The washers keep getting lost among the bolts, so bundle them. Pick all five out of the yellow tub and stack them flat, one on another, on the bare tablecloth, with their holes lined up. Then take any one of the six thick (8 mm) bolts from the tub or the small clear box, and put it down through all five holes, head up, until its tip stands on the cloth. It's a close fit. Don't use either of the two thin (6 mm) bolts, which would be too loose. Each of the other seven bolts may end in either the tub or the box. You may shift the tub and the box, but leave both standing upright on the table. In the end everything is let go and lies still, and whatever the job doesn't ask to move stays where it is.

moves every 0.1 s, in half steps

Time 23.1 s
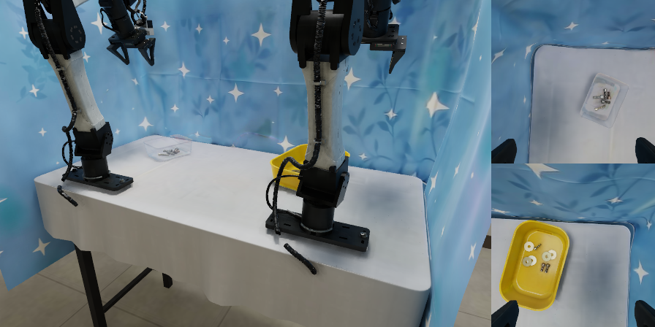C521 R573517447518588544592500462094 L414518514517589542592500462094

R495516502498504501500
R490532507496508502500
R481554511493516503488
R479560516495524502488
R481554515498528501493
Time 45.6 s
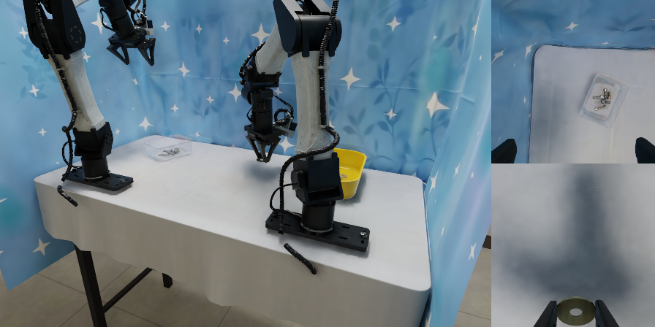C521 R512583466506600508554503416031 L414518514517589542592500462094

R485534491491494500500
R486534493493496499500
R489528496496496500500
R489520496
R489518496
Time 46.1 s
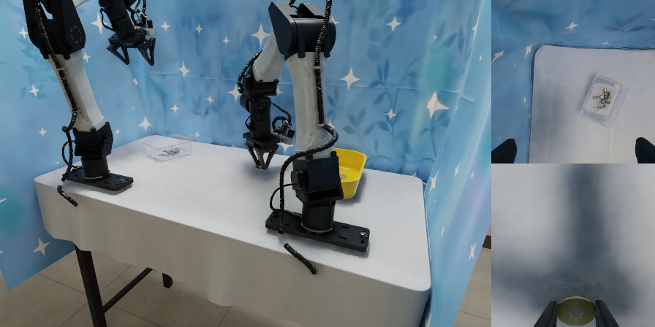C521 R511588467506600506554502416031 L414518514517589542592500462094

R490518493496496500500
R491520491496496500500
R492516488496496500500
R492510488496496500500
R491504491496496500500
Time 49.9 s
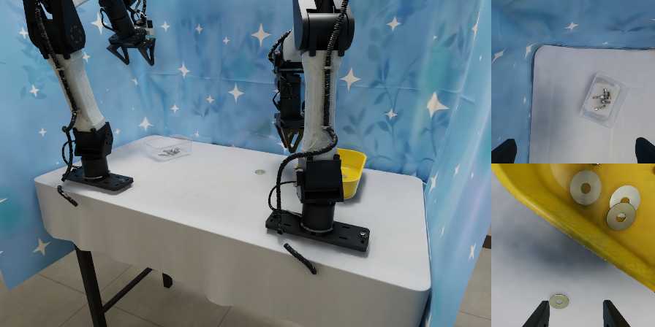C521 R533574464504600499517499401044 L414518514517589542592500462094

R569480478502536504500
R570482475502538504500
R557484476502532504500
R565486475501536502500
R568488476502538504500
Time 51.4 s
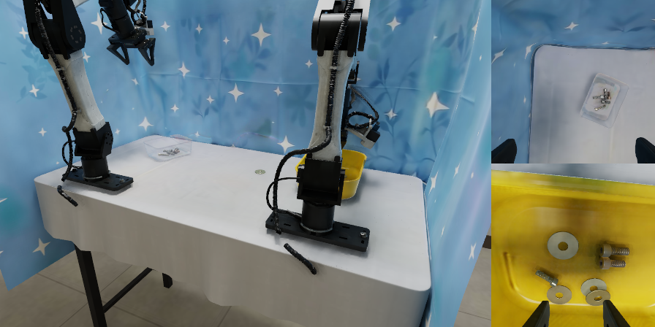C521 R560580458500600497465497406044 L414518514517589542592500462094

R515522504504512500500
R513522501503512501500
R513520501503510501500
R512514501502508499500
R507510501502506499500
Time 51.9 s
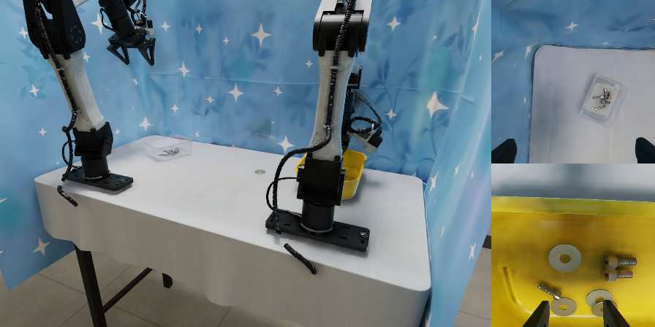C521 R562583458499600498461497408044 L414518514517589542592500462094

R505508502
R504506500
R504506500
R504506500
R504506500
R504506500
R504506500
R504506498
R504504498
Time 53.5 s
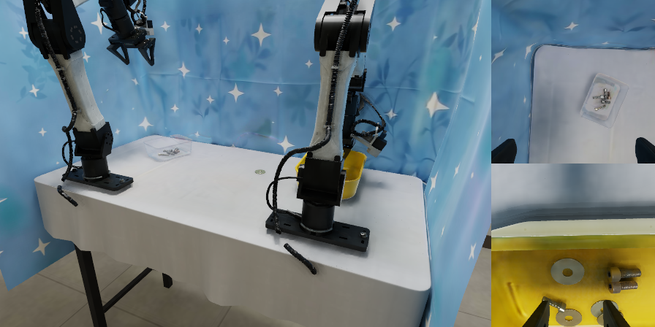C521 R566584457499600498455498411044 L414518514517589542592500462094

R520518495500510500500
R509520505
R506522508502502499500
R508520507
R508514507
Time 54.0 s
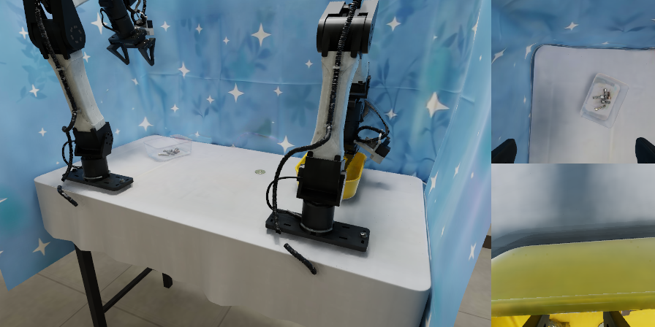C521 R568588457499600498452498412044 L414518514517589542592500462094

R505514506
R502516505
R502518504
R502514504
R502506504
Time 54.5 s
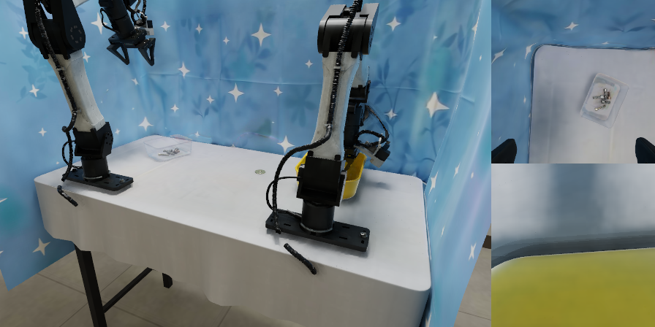C521 R568591457499600498452498413044 L414518514517589542592500462094

R502504504
R502504504
R502502504
R502502504
R502504504
R502504504
R502502504
R502502504
R502504504
R502504504
R502504504
R502502504
R501502502500500500495
R500502500500500500495
R499502498500500500491
R498500496498500501491
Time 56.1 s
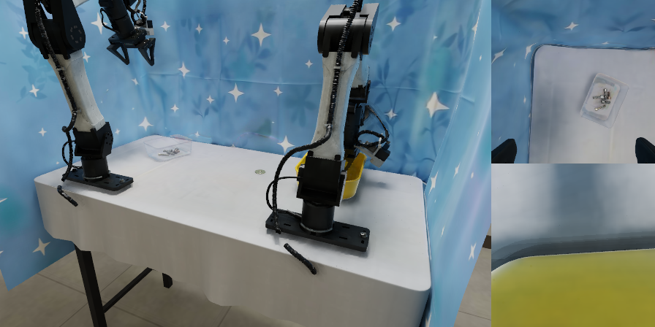C521 R569591458500600499451499413034 L414518514517589542592500462094

R498500495498500501491
R497500493496500502491
R497500493496500502491
R497500493496500502495
R497500493496500502495
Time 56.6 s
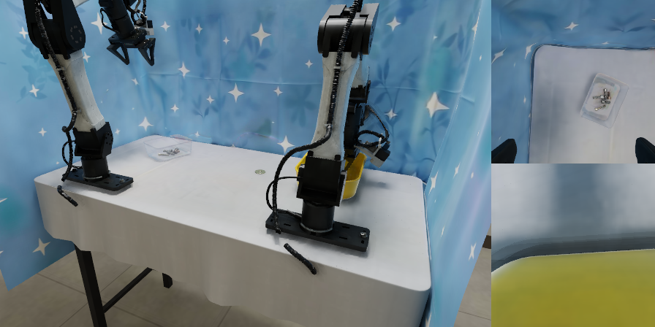C521 R569591458500600500451500413031 L414518514517589542592500462094

R497500493496500502495
R497500493496500502506
R497500493
R497500493
R497500493
R498500495
R498500495
R498500495
R498500495
R498500495
R496500495
R498500495
R498500495
R498482495
R496462495
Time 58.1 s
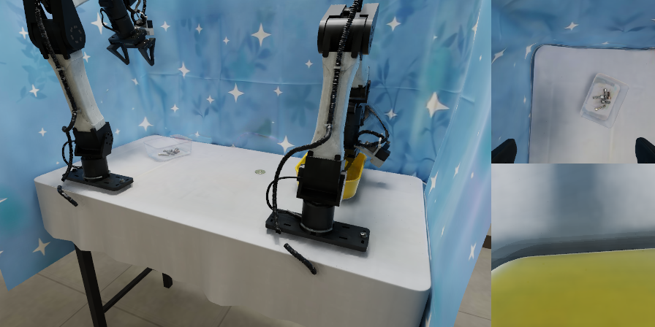C521 R568591457499600498451497413031 L414518514517589542592500462094

R487428499498496501500
R480396514505492498500
R452382526511486495500
R424376530513480494500
R405404528511476495500
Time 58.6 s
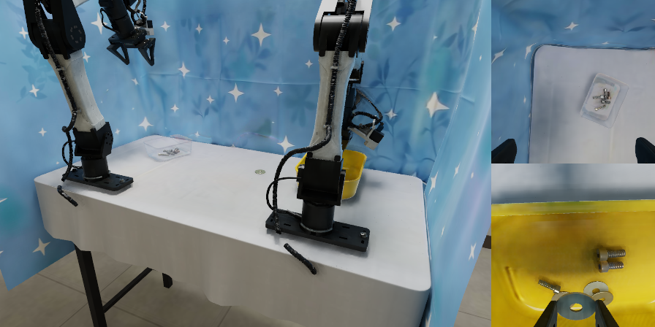C521 R560578458498600494458493410031 L414518514517589542592500462094

R405436523510480498500
R416460518510484498500
R419466524512486497500
R414466528516486497500
R415466530516486497500
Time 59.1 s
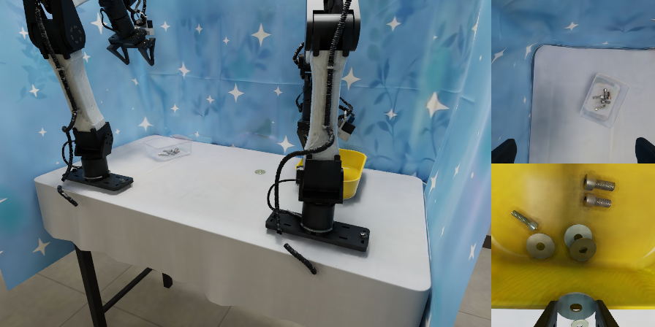C521 R542575459499600491471491405031 L414518514517589542592500462094

R416466532517486499500
R414466533517488499500
R415468536518488501500
R413480535516486502500
R418494533513486501500
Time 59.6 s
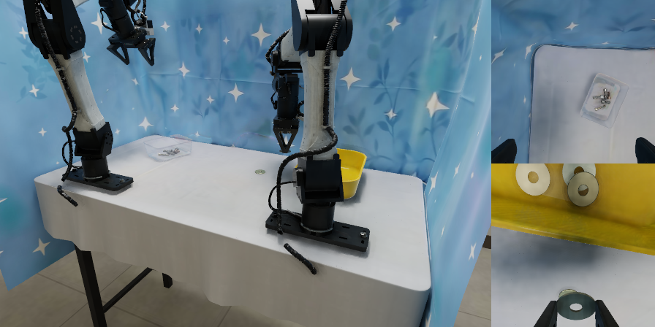C521 R526574461500600493481493402031 L414518514517589542592500462094

R424504530512486501500
R440502532512490503500
R453504537517492503500
R461504540520494504500
R462508542520492504500
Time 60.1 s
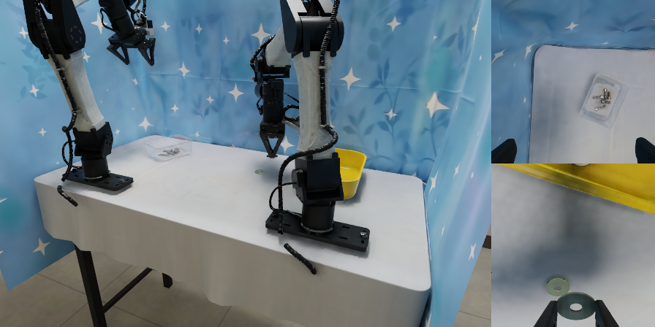C521 R518578461502600490487491401031 L414518514517589542592500462094

R466510537520492504500
R469510534517492503500
R472510530517494503500
R472512526515494504500
R473514523514494502500
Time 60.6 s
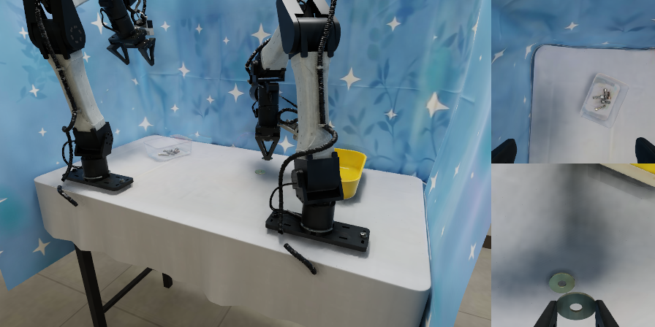C521 R515580463501600492490493401031 L414518514517589542592500462094

R475514522512494503500
R477510522512494503500
R481504522512496503500
R483500521512496503500
R483500521512496503500
R483500521512496503500
R483500521512496503500
R483498521512496503500
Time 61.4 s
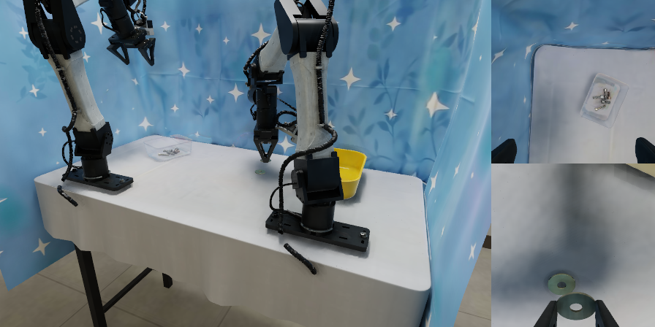C521 R514581463501600493491493401031 L414518514517589542592500462094

R483498521512496503500
R486498517512496503500
R490498516510498502500
R491498513510498502500
R491498513510498502500
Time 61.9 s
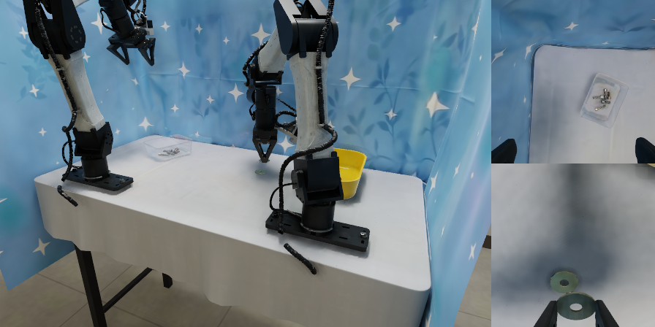C521 R513582463501600494491494401031 L414518514517589542592500462094

R491496515510498502500
R491496513510498502500
R490496516510498502500
R490496516510498502500
R491496515510498502500
R491496515510498502500
R491496515510498502500
R484512523512498503500
R478524530515496504500
R475532533515496504500
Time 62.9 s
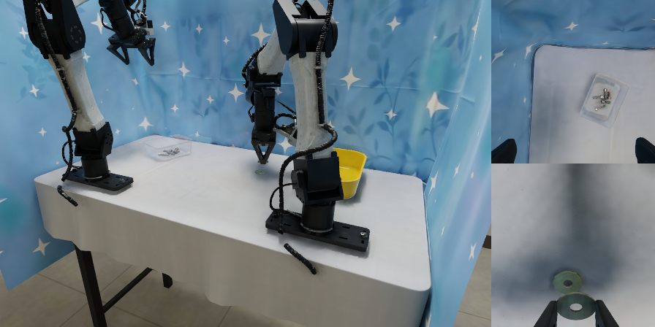C521 R512584465500600496492496400031 L414518514517589542592500462094

R478532534515498504500
R483522530513498505500
R487518524512500503500
R488516521510500502500
R490518516507500501500
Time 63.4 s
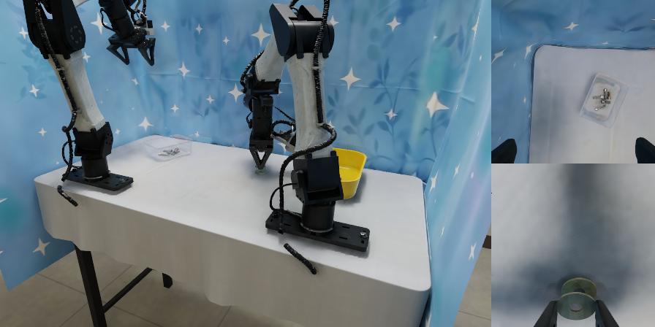C521 R510589467499600500492500400031 L414518514517589542592500462094

R491514513507498501500
R492508512507498501500
R492502512507498501500
R492500512507498501500
R496500506503498501500
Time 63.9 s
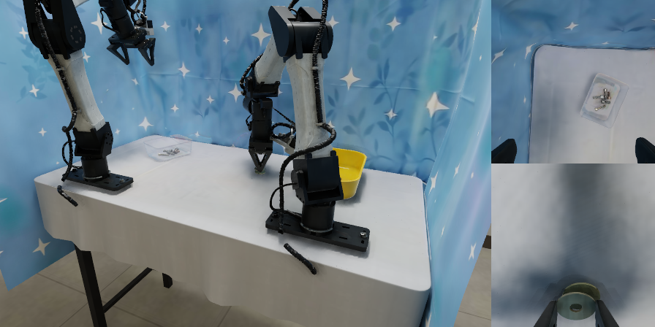C521 R510590467499600500492500400031 L414518514517589542592500462094

R500500500500500500500
R502500495497500499500
R502500495
R502500495
R502500495
R502500495
R502500495
R502500495
R502500495
R502500495
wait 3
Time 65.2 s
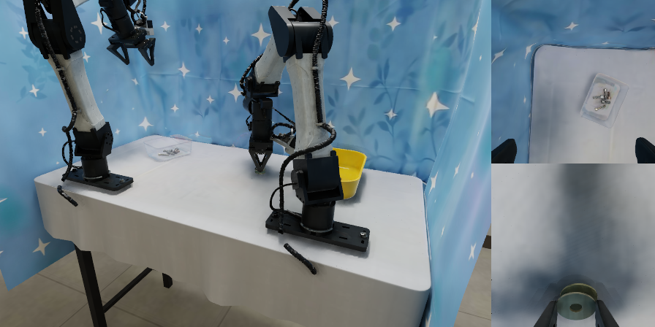C521 R510590467500600499492499400031 L414518514517589542592500462094

R502500499500500500514
R500500500500500500513
R500500500500500500508
hold
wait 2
R500476500
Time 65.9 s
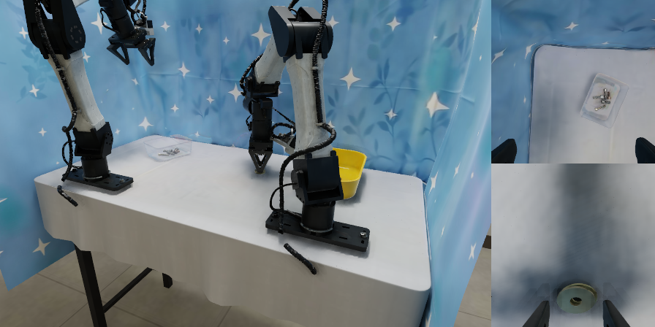C521 R510590467500600499492499400043 L414518514517589542592500462094

R502454499
R520416500501506502500
R539378509506512504500
R561382509511516506500
R580398503511520506500
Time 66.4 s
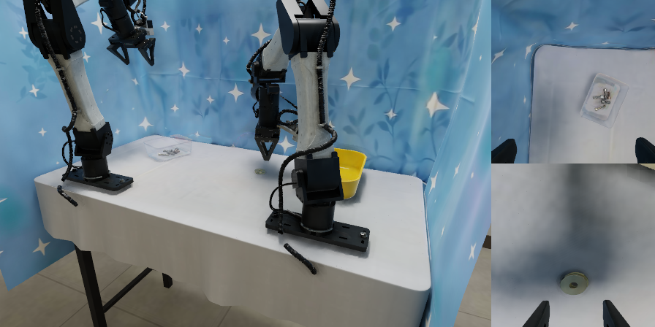C521 R517579466500600497485497401043 L414518514517589542592500462094

R584428492507518506500
R557452494506510504500
R556462497509508505500
R562466496510508507500
R578470493511512506500
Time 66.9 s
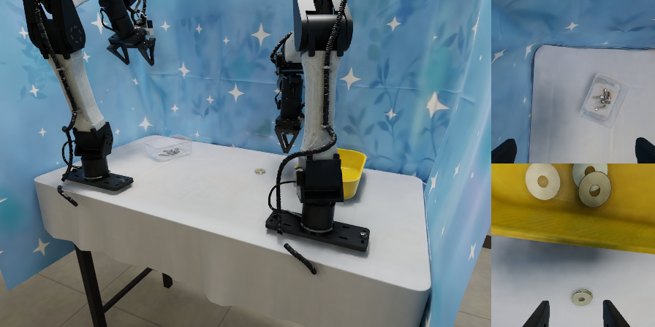C521 R531574465497600497471496404043 L414518514517589542592500462094

R567474492509508505500
R563478493509506505500
R564480495511506504500
R568480495511508506500
R566480494511508504500
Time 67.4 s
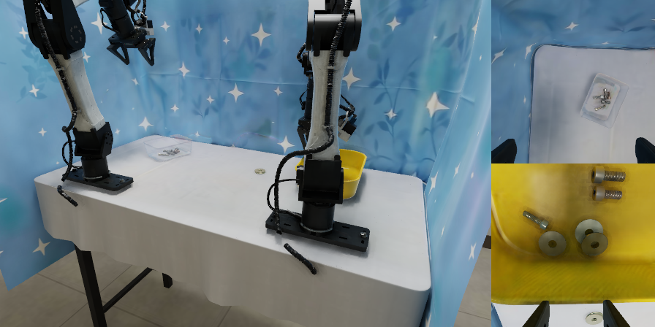C521 R547575462495600496459495409043 L414518514517589542592500462094

R543492503512506503500
R522502510512504503500
R513510514513504501500
R514510522515504500500
R516510526517504499500
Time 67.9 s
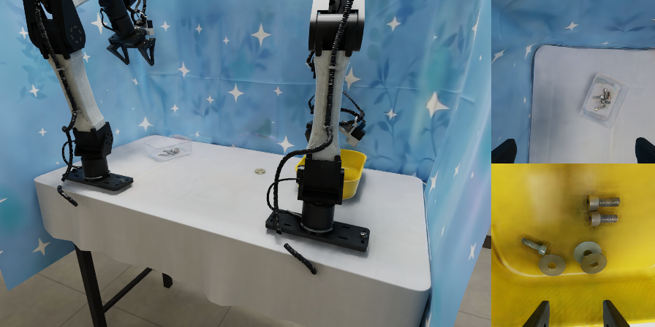C521 R550577460493600496455493411043 L414518514517589542592500462094

R517508527515506500500
R514510526515506500500
R514512526513506501500
R513516525512506501500
R513512523511506500500
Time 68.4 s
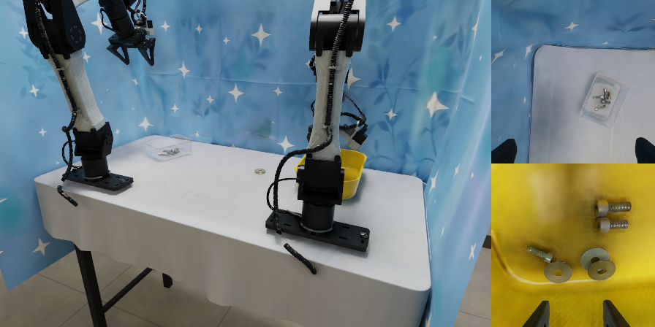C521 R552580461493600498453495412043 L414518514517589542592500462094

R510506522511504500500
R509502520511504500500
R509500520511504500500
R508500518511504500500
R508500518511502500500
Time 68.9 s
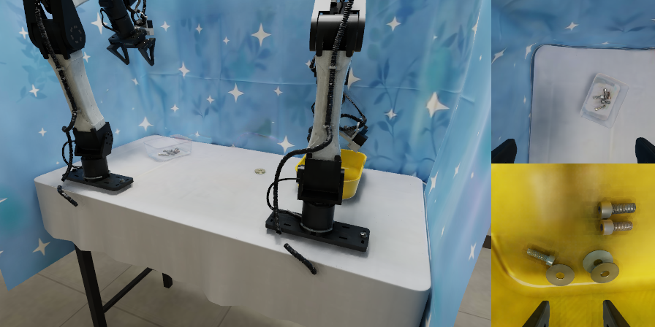C521 R552581461493600499452495412043 L414518514517589542592500462094

R506498519509502500500
R506498519511502500500
R508498518511502500500
R508498518511502500500
R508496518511502500500
R506496519511502500500
R506496519511502500500
R508496518510502498500
R510514533514490498500
R513530543517480499500
R513530543517480499500
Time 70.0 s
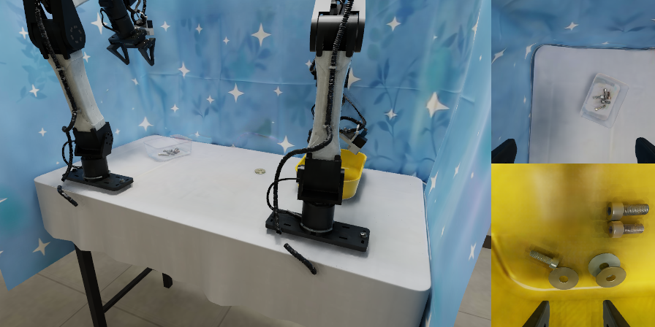C521 R552583463492600500455496411043 L414518514517589542592500462094

R508532538515474500500
R506528537514472498500
R503528536514470498500
R501524530513474499500
R503520527513480499500
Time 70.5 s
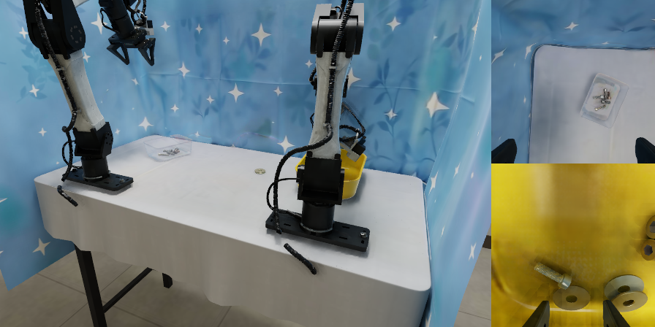C521 R553589465492600500466497406043 L414518514517589542592500462094

R505516526513486499500
R503516525513490499500
R502512523513492499500
R504506523513494499500
R504504523513494499500
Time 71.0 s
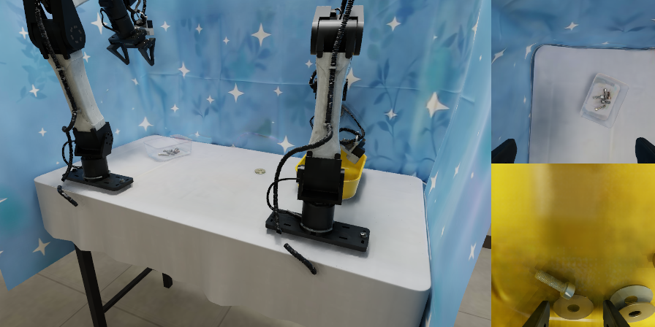C521 R553591465492600500468498405043 L414518514517589542592500462094

R504504523513494499500
R503504516508494499500
R503504512506494499500
R502504505504494500500
R502504505504494500500
R502504505504494500500
R501504506504494500500
R501504506504494500500
R501504506504494498500
R501504506504496498500
R501504506
R502504505
R502504505
R502504505
R501504506
R501504506
R501504506
R503502507504498500495
R504500509504500498495
